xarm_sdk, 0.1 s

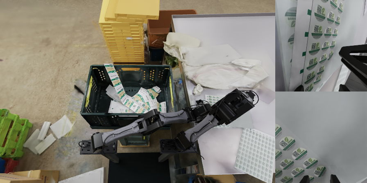R 195 -551 39, 3 -4 -100, -76 -65 1, 28. L 173 -475 36, 9 -82 -56, 9 -56 83, 46. Camera -158 1 1008, 48 0 -88, -1 -100 -1
right.set_servo_cartesian([195.1, -550.7, 39.4, 179.4, -2.9, -49.2])
right.set_gripper_position(260)
left.set_servo_cartesian([173.2, -475.2, 35.6, 124.3, 1.2, 7.0])
left.set_gripper_position(422)

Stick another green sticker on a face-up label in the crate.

right.set_servo_cartesian([195.4, -550.5, 39.4, 179.6, -2.9, -49.2])
right.set_gripper_position(258)
left.set_servo_cartesian([170.7, -475.9, 22.5, 124.5, 0.1, 6.6])
left.set_gripper_position(415)
